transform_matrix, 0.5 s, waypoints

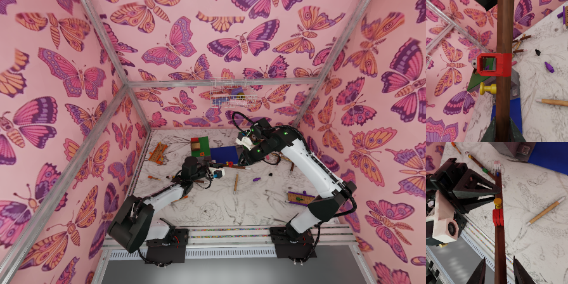R 246 -56 285, 2 55 -84, 48 -74 -47, 29. L 287 31 200, 42 -88 -21, -67 -15 -72, 12. Camera -121 73 886, 64 0 -77, -2 -100 -1
right matrix: 0.880 0.475 0.024 0.246 0.386 -0.741 0.549 -0.056 0.278 -0.474 -0.835 0.285; gripper: 0.029
left matrix: -0.605 -0.675 0.423 0.287 -0.448 -0.151 -0.881 0.031 0.658 -0.722 -0.211 0.200; gripper: 0.012

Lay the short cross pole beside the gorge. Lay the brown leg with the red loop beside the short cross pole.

right matrix: 0.846 0.532 0.046 0.252 0.438 -0.741 0.510 -0.039 0.305 -0.411 -0.859 0.261; gripper: 0.031
left matrix: -0.601 -0.677 0.425 0.287 -0.450 -0.152 -0.880 0.032 0.660 -0.720 -0.214 0.198; gripper: 0.000
